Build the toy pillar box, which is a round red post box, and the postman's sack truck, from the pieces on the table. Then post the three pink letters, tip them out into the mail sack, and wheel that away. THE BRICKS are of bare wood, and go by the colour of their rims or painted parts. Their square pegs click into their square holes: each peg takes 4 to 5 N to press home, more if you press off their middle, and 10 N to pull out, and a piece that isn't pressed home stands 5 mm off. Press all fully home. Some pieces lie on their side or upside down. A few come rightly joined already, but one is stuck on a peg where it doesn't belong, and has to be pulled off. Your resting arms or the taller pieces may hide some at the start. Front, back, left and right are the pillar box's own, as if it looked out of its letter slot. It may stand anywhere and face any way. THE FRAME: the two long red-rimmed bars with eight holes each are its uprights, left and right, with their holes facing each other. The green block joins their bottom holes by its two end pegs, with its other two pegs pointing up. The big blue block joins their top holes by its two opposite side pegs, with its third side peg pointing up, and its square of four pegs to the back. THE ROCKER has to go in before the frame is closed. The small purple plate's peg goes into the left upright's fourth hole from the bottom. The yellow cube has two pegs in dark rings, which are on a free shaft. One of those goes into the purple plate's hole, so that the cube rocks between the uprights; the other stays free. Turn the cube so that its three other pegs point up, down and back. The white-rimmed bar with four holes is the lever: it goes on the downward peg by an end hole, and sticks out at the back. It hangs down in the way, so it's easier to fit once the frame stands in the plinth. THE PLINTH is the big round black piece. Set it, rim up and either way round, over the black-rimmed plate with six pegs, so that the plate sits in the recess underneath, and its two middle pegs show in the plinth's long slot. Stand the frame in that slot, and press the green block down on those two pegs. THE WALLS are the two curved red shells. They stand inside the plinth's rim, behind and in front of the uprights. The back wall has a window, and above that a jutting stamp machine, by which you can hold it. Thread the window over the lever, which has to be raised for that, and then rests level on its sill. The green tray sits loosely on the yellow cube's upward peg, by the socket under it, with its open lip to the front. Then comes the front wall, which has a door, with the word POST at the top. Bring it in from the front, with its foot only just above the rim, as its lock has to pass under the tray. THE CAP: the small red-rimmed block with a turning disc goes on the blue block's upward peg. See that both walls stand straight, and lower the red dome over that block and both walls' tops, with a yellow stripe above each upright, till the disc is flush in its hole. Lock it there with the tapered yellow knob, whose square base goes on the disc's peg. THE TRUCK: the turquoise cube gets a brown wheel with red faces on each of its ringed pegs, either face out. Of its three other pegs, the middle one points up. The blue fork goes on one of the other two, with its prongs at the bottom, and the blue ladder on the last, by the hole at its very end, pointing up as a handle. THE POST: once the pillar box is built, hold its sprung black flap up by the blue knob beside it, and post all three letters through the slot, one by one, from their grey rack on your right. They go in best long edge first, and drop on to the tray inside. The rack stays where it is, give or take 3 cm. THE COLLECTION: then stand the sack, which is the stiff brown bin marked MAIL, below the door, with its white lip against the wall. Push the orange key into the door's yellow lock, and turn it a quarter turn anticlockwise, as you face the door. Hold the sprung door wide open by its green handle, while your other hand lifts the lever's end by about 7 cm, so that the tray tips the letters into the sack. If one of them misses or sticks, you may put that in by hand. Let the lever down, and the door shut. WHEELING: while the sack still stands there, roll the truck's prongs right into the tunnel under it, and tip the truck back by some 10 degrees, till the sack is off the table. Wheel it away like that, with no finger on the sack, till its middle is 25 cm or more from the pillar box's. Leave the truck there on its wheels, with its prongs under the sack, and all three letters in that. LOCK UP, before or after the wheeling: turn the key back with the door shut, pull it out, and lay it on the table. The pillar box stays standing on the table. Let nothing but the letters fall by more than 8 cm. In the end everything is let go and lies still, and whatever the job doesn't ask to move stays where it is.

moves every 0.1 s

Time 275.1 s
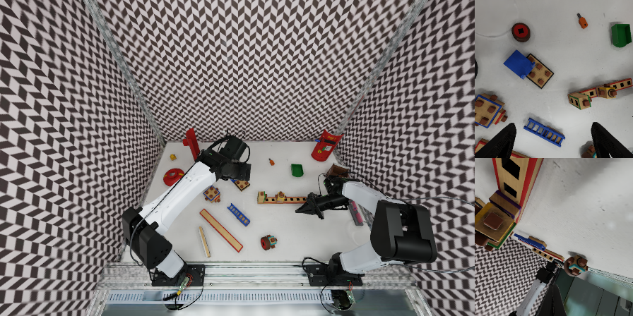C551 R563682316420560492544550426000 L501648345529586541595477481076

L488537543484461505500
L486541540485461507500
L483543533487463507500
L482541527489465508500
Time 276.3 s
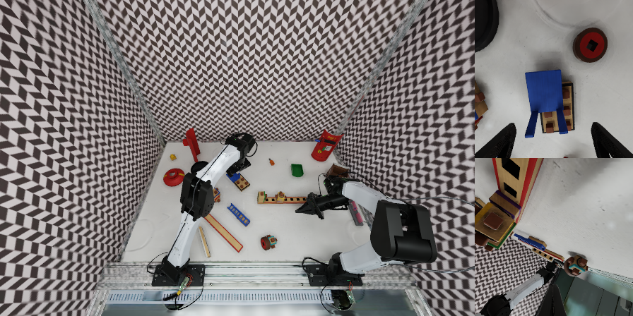C551 R563682316420560492544550426000 L495679369493597521581493558076

L486516504498491506500
L487515504499493506500
L488514504499495505500
L488514504499497505500
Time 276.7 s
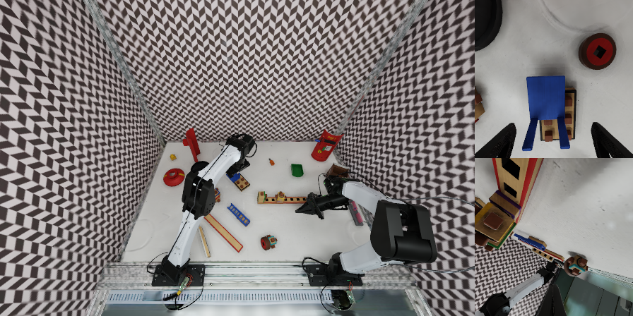C551 R563682316420560492544550426000 L494681369490597520578495562076

L488516503499498505500
L489517502499498505500
L489517502498499505500
L490513503499499505500
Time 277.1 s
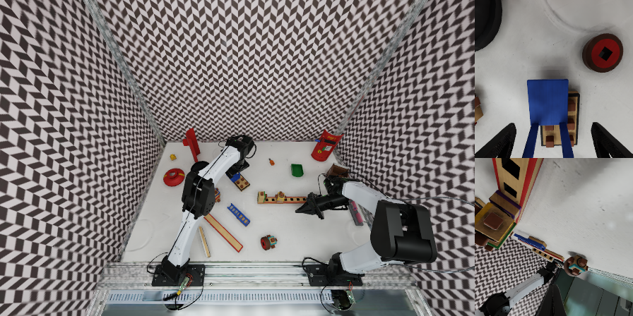C551 R563682316420560492544550426000 L494684370490597520578495562076

L491511503499499505500
L491511502499499505500
L491510501499499505500
L491509501499499505500
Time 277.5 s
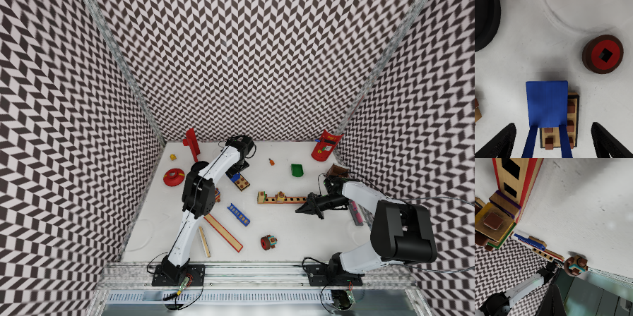C551 R563682316420560492544550426000 L494684370490597520578495563076

L491509501499499505500
L491509501499499505500
L491509501499499505500
L491509501499499505500
L491509501499499505500
L492509500499499504500
L493506500499499503500
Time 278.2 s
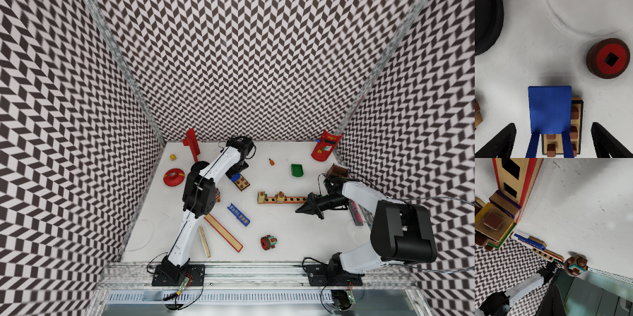C551 R563682316420560492544550426000 L492686370487597520578498563076

L496503499
L498501500
hold
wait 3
L499503500
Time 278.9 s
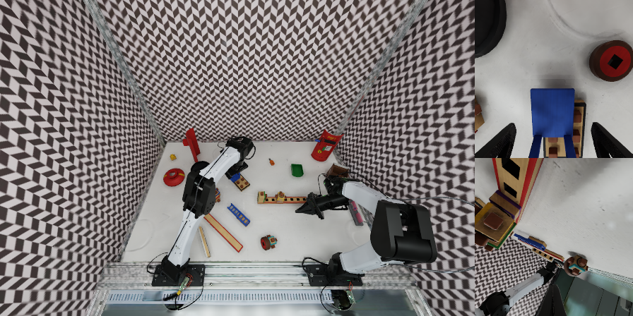C551 R563682316420560492544550426000 L492686370486597520577499563076

L499504500
L499508501
L498512501500501499500
L498514502
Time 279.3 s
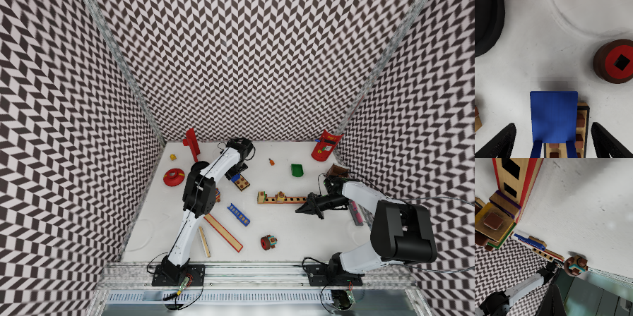C551 R563682316420560492544550426000 L491688370485597519577499563076

L498512503
L501505506
L502505505
L502505504
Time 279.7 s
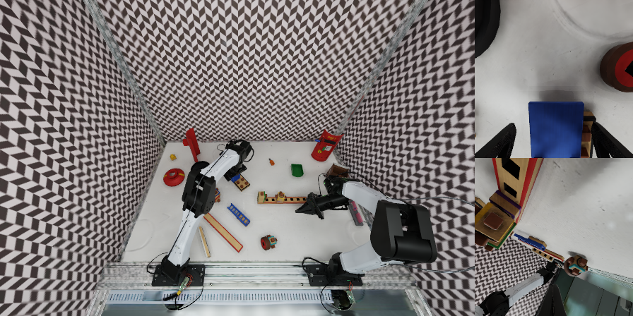C551 R563682316420560492544550426000 L490693371485597519577499564076

L502504502
L501504502
L501505501
L500506501
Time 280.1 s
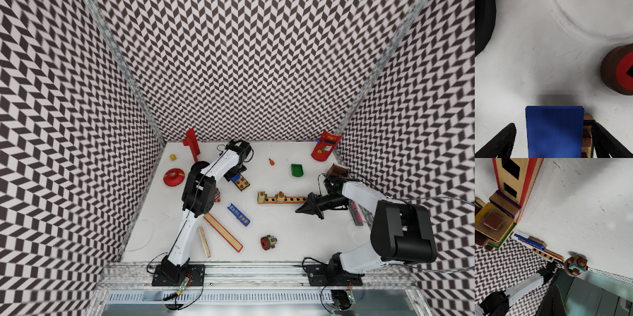C551 R563682316420560492544550426000 L490694372486597520577499564076

L501505501
L501504501
L501503500
L501503499
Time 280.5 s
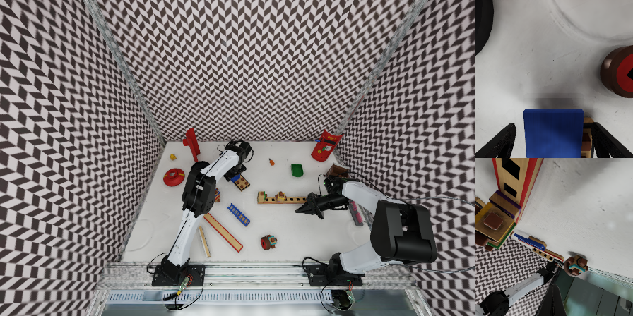C551 R563682316420560492544550426000 L490694372486597520577498564076

L501502499
L501502499
hold
hold
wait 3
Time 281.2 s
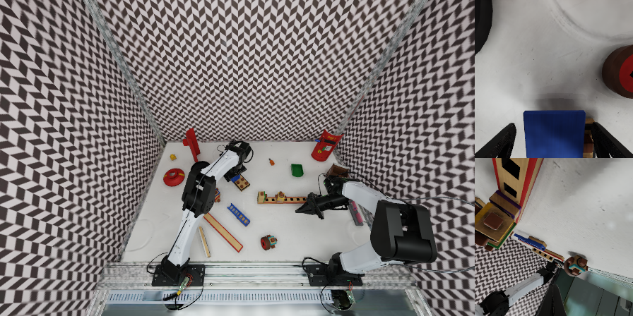C551 R563682316420560492544550426000 L490695372486597520578499563076

hold
L502499500500500499460
L501499500500500499460
L501499500500500500460
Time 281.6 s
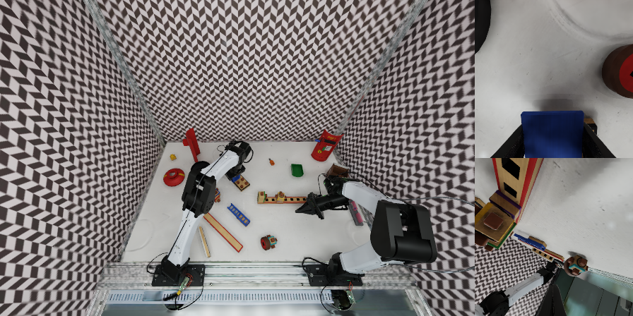C551 R563682316420560492544550426000 L490695372486597520578498563052

L501499500500500500460
L501499500500500500460
L501499500500500500460
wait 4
R499499502503499500500 L501496500
R498499504505498500500 L500492500
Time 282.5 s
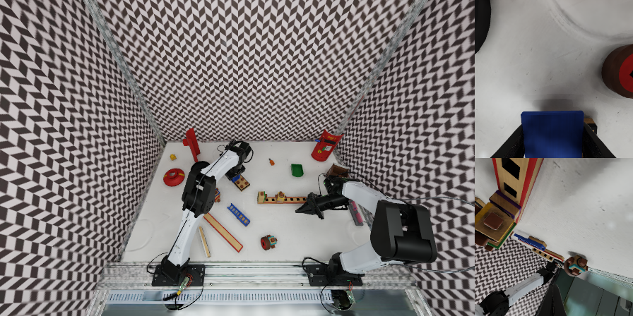C551 R563682316420560492544550426000 L490695372486597520578499563052

R498497508509497499500 L501487500
R497495512513495499500 L501482500
R495491517520493499500 L501477500
R494487521525492499500 L501475499
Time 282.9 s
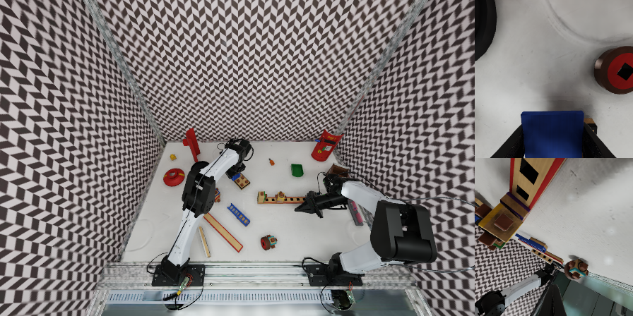C551 R562682319421560495547556432000 L490691373486597520578498563052

R492482526532490498514 L501472496499499498490
R490477531536488498512 L502470494498499497490
R488473533539487498521 L506472488495497493490
R488470534540487498512 L509474483493496489490
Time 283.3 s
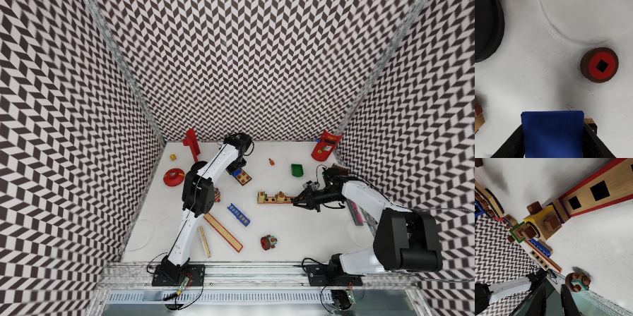C551 R560678325422562503553570452017 L492683373489597521578495563052

R487467532541487499520 L513475477490494484490
R486463532541487499514 L515474473488493481490
R485459531542487499519 L520462470488491475490
R484455530543487499513 L524451467487489471490
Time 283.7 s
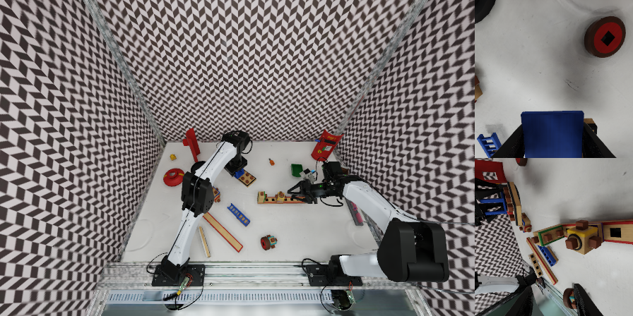C551 R556669333421560516558580488045 L496679366506600507572491569052

R483452527543487499520 L527437462486489468490
R482449525544487500514 L530425460486488466490
R481451524544487500520 L531427460486489464490
R481454523544487500513 L531434460485489463490
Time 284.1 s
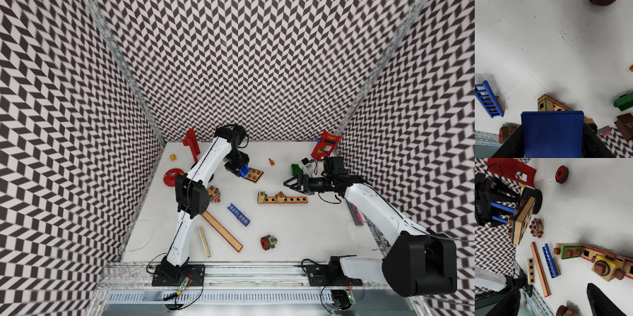C551 R551658338419553526559578523071 L504665357534594495560482578052

R480465524545488500520 L530450464485491464490
R480474523545488500513 L530462471487492464490
R479483520545488501509 L528470479491493466490
R479486517545489501500 L526470483493494467490
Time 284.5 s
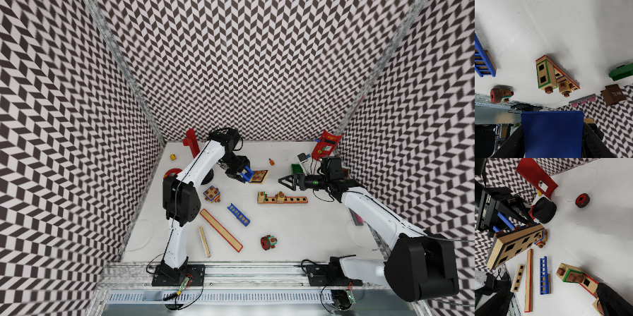C551 R546655343416543534555564554088 L510661346558580484548482586052

R479484514547489501500 L522467486497496470490
R479482511548490502500 L518465487498497471490
R480480506548490502500 L515465487499498474490
R480478501548490502500 L512467487499499477490
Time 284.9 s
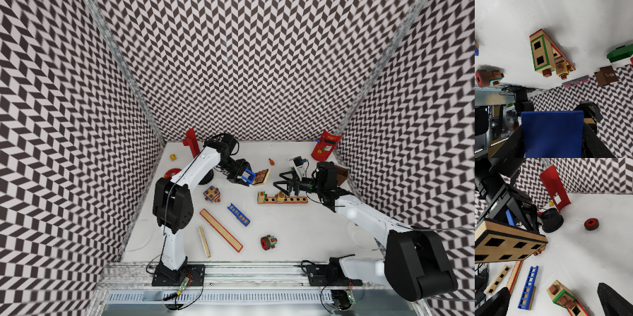C551 R540656344412529538548541578089 L513659342573565482541479589052

R482475495547491503500 L510468487500499479490
R484473491545492503500 L508470487500500481490
R487474489542494503500 L506470488500500483490
R489473487539495504500 L505470489501500484490
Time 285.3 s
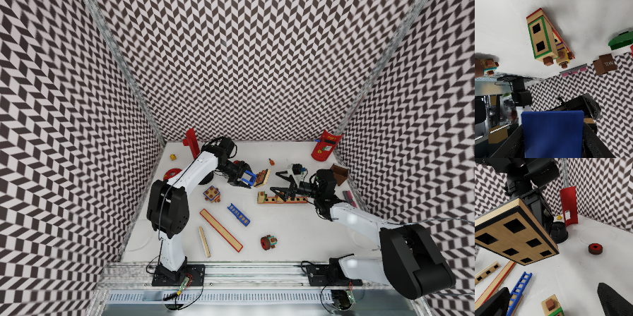C551 R536654340409515539540512591089 L515658339580556481537478590052

R491475487534496504500 L503472489501500485490
R492477486530496504500 L502473489500501486490
R493478487527497503500 L502473490501501487490
R494481487524498503500 L502474491501501488490
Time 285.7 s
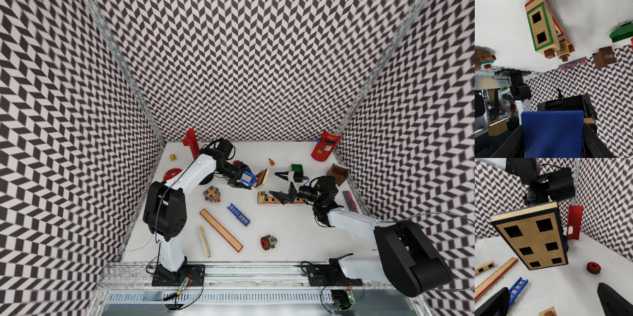C551 R534650336407504537536492593089 L515657337584551480535477591052

R495483488521498503500 L502475490501501489490
R496485489519499503500 L502474490501501489490
R497486490517499503500 L501475491501501490490
R498487490515499502500 L501475491502501490490
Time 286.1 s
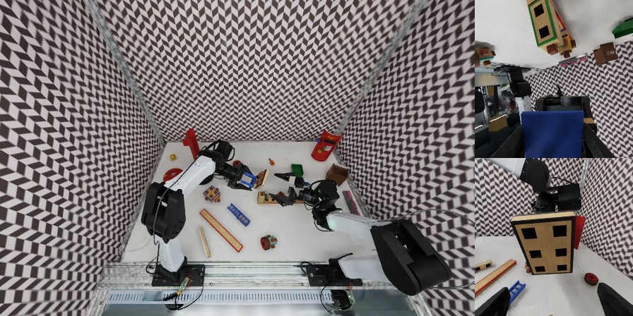C551 R533648333406498535535481592089 L515657336586548479535477591052

R495488493513500502500 L501476492502501491490
R492489495511500502500 L500476493502501492490
R491490498509501502500 L500476494502501492490
R492492501507502502500 L500477494502501492490
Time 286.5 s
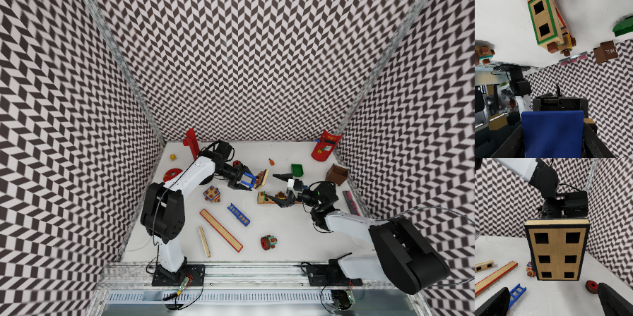C551 R531647331405496532532476592089 L515656336586547479534477591052

R494491504506503502500 L500477494502501492490
R494490505505503502500 L501477494502501493490
R495489506506503502500 L501478493502501493490
R495488507506503502500 L500478493502501493490
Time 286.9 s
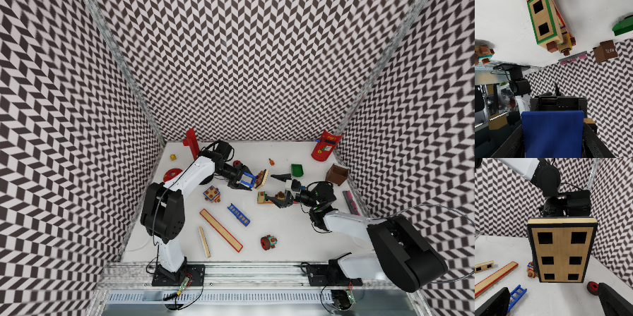C551 R529648331405496532532475592089 L515656336586546479534477591052

R497489506505503502500 L500478493502501493490
R498489505505503502500 L500478493502501493490
R499489505505503502500 L500478493502501493490
R499489505505503502500 L500478493502501493490
